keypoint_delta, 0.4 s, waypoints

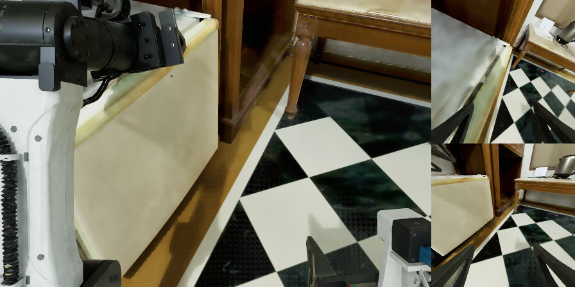R 164 357 202, -9 16 98, 100 0 9, 94. L -97 234 455, 29 47 83, 94 -30 -15, 94. Camera 744, 0 69 73, 100 0 0

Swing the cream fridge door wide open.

L500501502502499499502500501
